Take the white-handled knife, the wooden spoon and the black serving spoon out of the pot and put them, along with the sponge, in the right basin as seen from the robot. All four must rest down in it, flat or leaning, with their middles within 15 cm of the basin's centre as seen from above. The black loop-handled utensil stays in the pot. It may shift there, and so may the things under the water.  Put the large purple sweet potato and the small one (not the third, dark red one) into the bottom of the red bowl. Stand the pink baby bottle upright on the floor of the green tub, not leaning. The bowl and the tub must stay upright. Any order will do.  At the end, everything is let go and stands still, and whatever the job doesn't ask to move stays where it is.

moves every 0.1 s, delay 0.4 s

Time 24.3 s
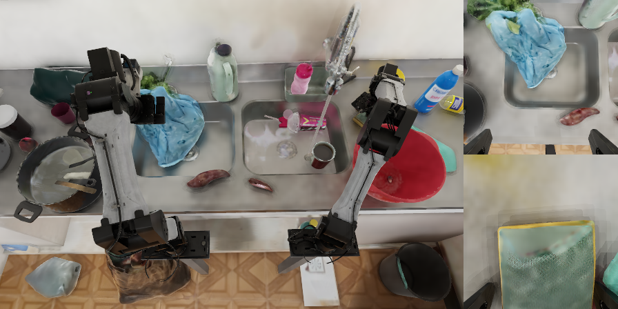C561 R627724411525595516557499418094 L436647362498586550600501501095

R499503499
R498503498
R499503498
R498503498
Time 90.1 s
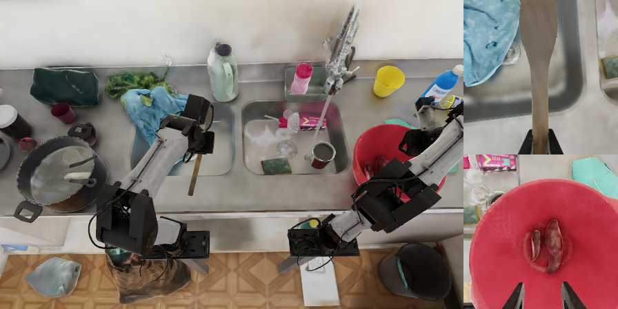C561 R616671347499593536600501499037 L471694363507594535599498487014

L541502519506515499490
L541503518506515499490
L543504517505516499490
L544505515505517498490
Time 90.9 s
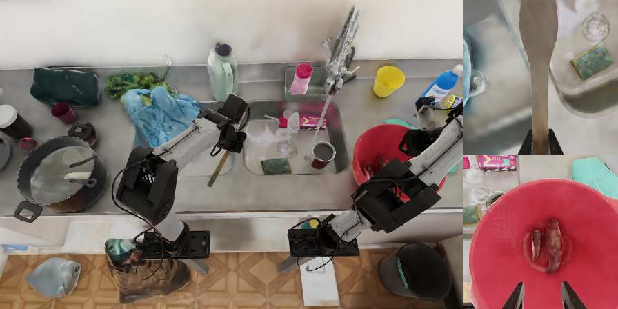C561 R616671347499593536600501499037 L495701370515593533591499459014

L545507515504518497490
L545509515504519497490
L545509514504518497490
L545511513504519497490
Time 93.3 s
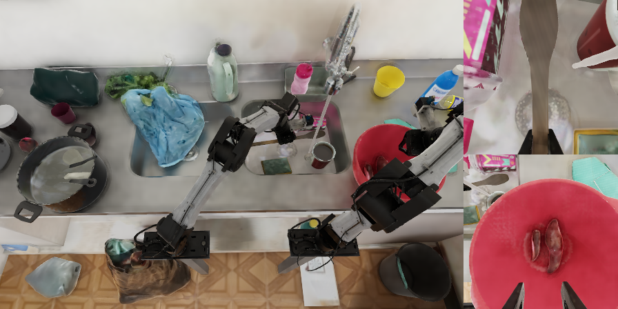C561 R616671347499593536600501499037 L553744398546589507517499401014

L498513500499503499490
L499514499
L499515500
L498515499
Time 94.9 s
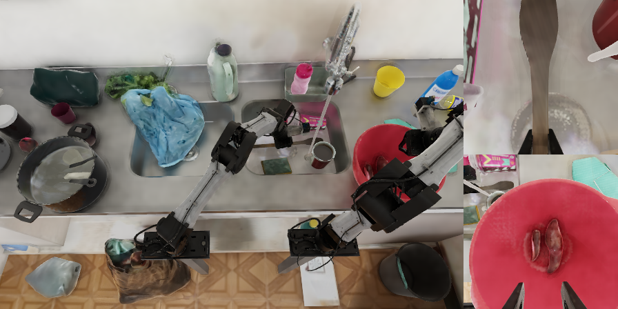C561 R616671347499593536600501499037 L554756399548588504508499400014

L500502498
L499501498
L499501498
L499501498
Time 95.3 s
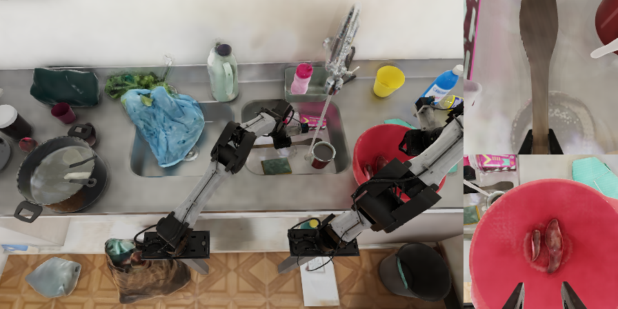C561 R616671347499593536600501499037 L553757399549587503508499400014

hold
hold
hold
L500500499500500501519
L500500499500500501519
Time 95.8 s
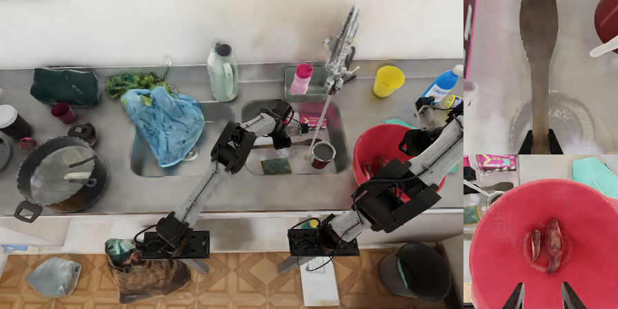C561 R616671347499593536600501499037 L553758399549587502508498400014

L500500499500499501515
hold
hold
hold
L496479501
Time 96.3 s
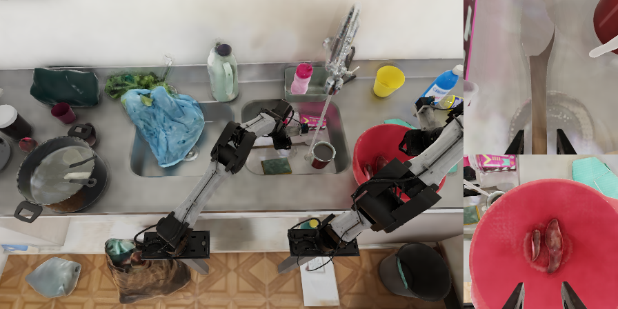C561 R616671347500593536600501499037 L553758399549587502508498400031

L494457500500497501500
L482442498500489502500
L474428499501482501500
L468423505504476499500
L467426514508472497500
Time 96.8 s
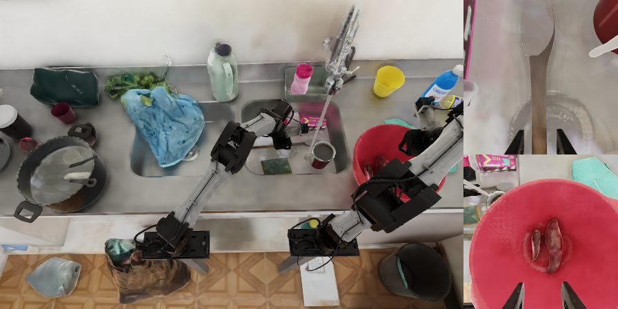C561 R616671347500593536600501499037 L552758398549587502508498400031

L465439517508472497500
L464453515507473498500
L470462514506477498500
L469464511505478499500
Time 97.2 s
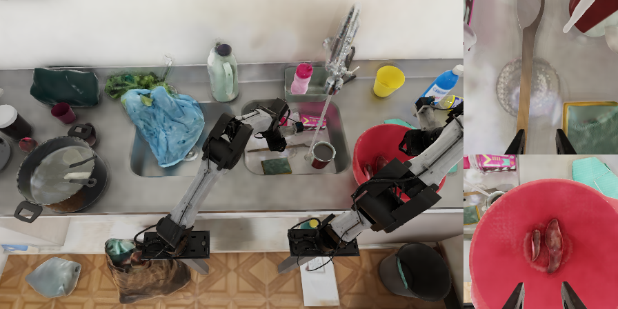C561 R616671347500593536600501499037 L542745391542591503522493403031

L468461511505478498500
L469460510506479498500
L467459510506479498500
L466460510506479498500
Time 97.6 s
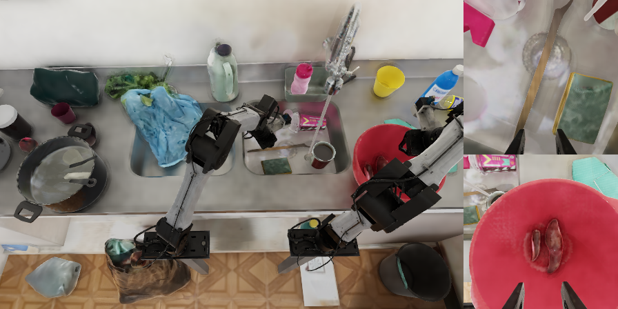C561 R616671347500593536600501499037 L528736390536592514546495411031

L466463508505480499500
L463464507504479499500
L462465505504479500500
L462467502503479500500
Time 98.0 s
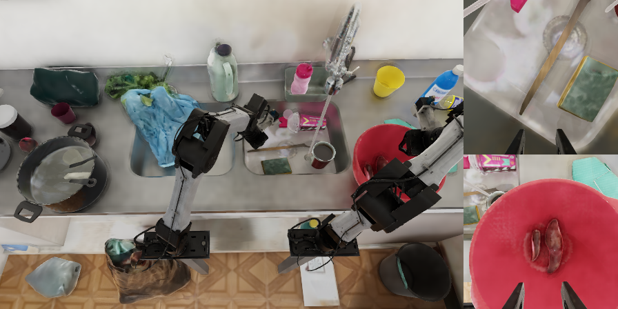C561 R616671347500593536600501499037 L518730388531593519560496420031

L458469500502479501500
L456471499501478501500
L458471499501479501500
L458470498501479500500
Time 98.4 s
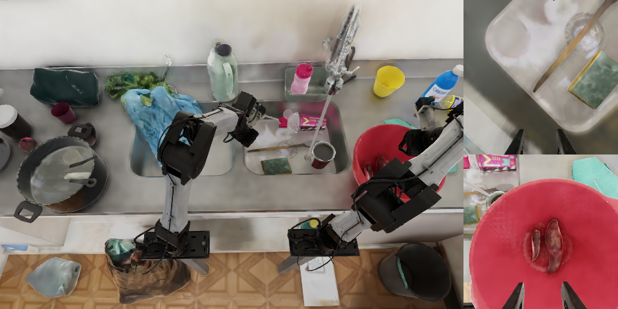C561 R616671347500593536600501499037 L507724387527593525574497432031

L457470497501479500500
L458472496501480501500
L457472496501480501500
L457473495501480501500
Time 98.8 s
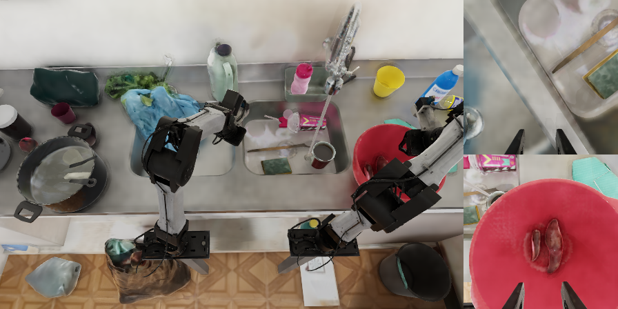C561 R616671347500593536600501499037 L494718386519594528585498448031

L457475494500480501500
L456474493500480501500
L456474492500480501500
L458475491500481501500
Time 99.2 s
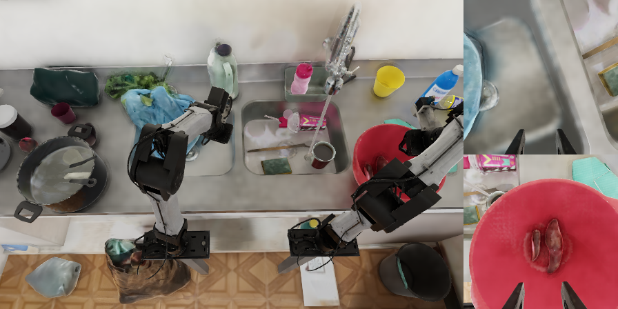C561 R616671347500593536600501499037 L482713384513595529594498465031

L457475491500480501500
L456476490499480501500
L457477491499481501500
L456475491500480501500
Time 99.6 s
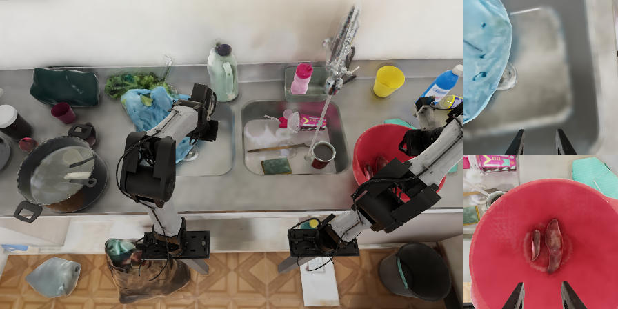C561 R616671347500593536600501499037 L469708382507596529599498484031

L457471493501480501500
L459469495502481501500
L458467497503481501500
L457469496502481501500
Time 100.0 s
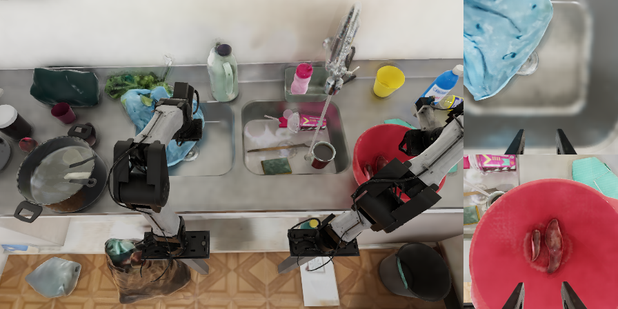C561 R616671347500593536600501499037 L456705378501597525600498503031

L459471494502482501500
L458471493502481501500
L457471492501481501500
L459471493502481502500
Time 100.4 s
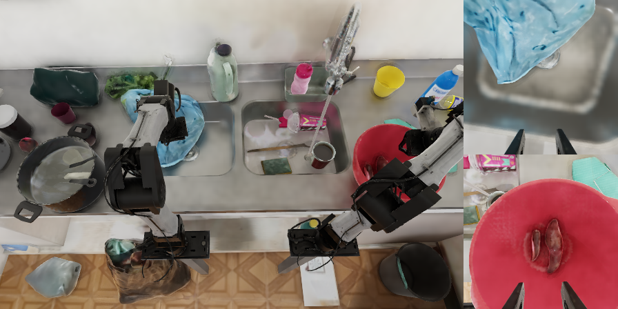C561 R616671347500593536600501499037 L443701375497598522598498522031

L458472493501481502500
L458476492500481501500
L460479492499482501500
L458482491499481500500
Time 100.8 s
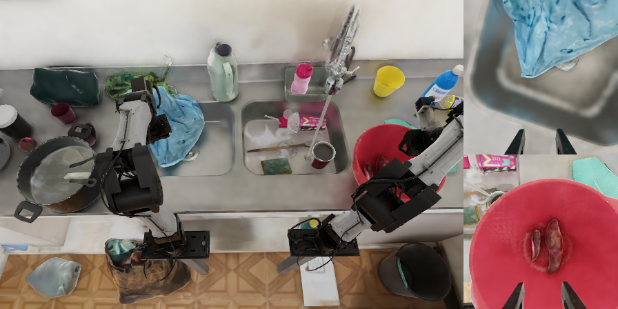C561 R616671347500593536600501499037 L428695372493598519590498543031

L458485490498481500500
L461485490498482500500
L460485490498481500500
L459486489498481500500
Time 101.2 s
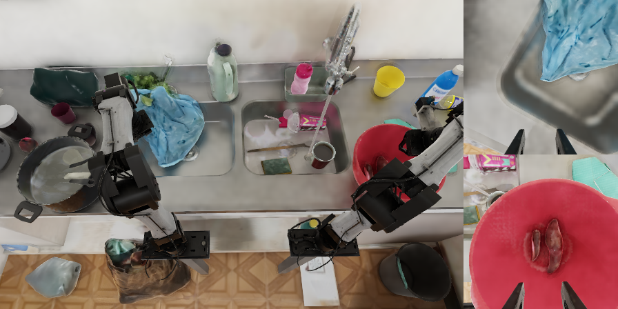C561 R616671347500593536600501499037 L418690370490598517582498557031

L461487490498482500500
L459489489498481500500
L459490488498480499500
L463490489498481500500
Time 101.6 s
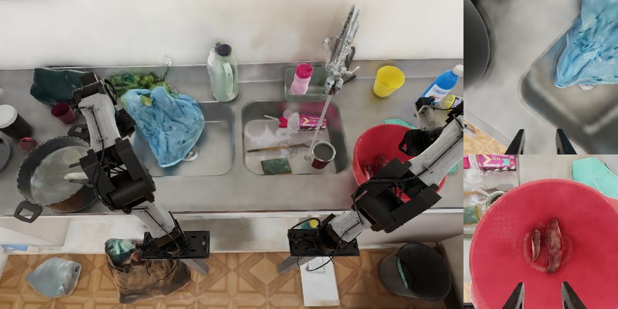C561 R616671347500593536600501499037 L405688367489599513570498571031

L461494487498480500500
L461497487498480500500
L465498488498482500500
L464504487498481500500
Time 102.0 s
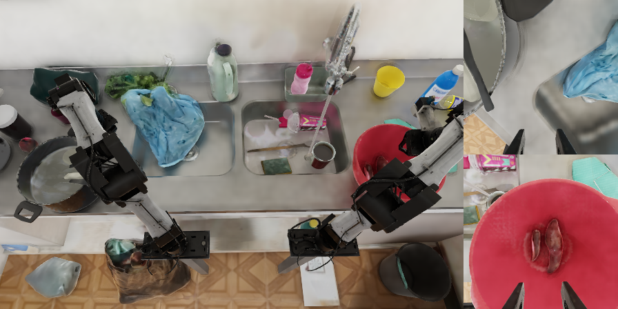C561 R616671347500593536600501499037 L392686365489599509556498583031

L466507487498481500500
L467508488498482500500
L475503491499486501500
L479501493499488501500
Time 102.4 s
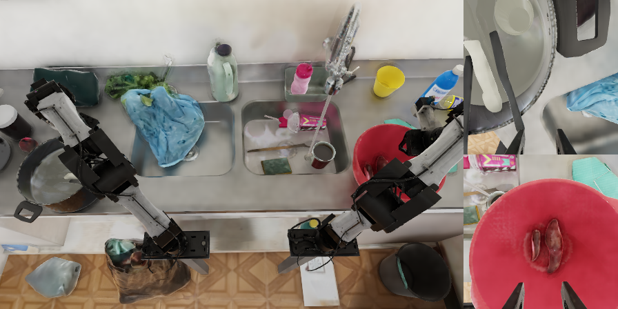C561 R616671347500593536600501499037 L381687362490599506539499592031

L481499494500489502500
L479499494500490502500
L481501493499490502500
L483500494499492502500
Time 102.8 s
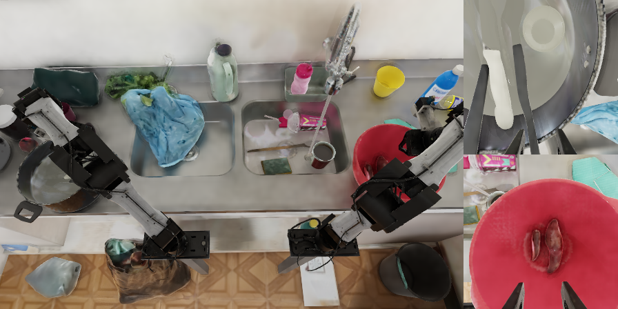C561 R616671347500593536600501499037 L373692358492600503525500597031

L485499496499493502500
L485498496499493502500
L485498495499493502500
L486498494499493502500
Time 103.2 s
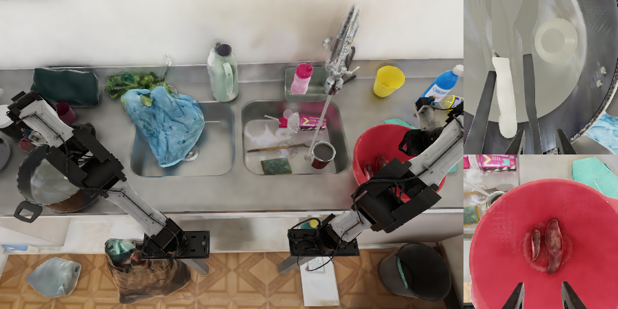C561 R616671347500593536600501499037 L369694357492600502517500599031

L489497494499494502500
L491495495499495502500
L493495496499497502500
L493494496499497502500
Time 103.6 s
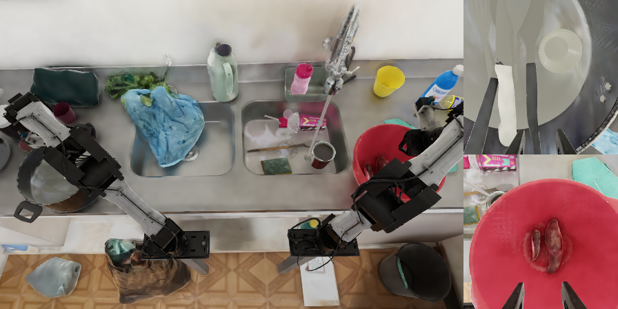C561 R616671347500593536600501499037 L366695357492600501512500599031

L494495496499497502500
L494495496499497502500
L495496496
L497497497
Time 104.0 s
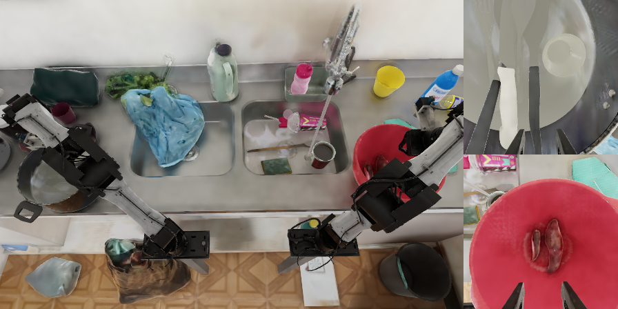C561 R616671347500593536600501499037 L365696356492600501510500599031

L499499498
hold
hold
hold
